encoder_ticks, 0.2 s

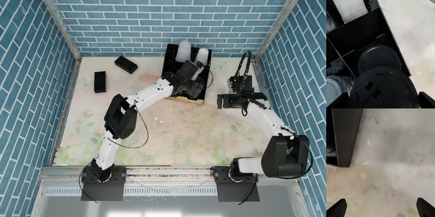R joints 2 78 54 -36 0 0, 334 -289 122, 48 2 -87, 5 -100 0, 94. L joints -46 124 109 -33 -4 -3, 411 -111 162, 51 -45 -73, -66 -75 0, 91. Camera -139 46 936, 47 -1 -88, 0 -100 1
2072,2933,2658,1640,2045,2046,94,1525,3457,3291,1678,2006,2011,91

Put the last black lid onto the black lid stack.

2072,2933,2658,1640,2045,2046,94,1534,3558,3436,1624,2015,2022,88
